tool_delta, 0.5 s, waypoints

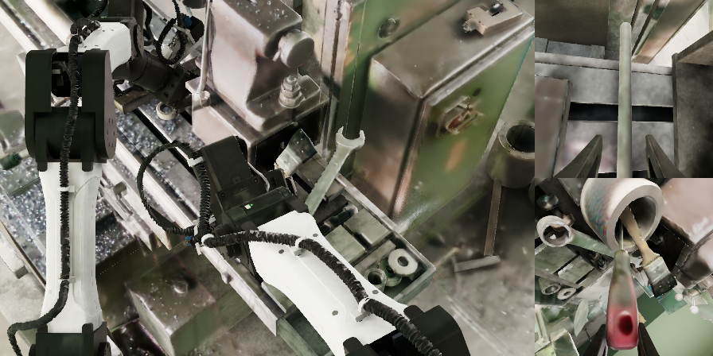R 27 740 487, 29 70 65, -31 -57 76, 26. L -130 872 812, 58 76 28, 63 -21 -75, 40. Camera 891, 0 81 58, 100 0 0

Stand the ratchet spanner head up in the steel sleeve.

R500500501500500500474 L501500504500500500480
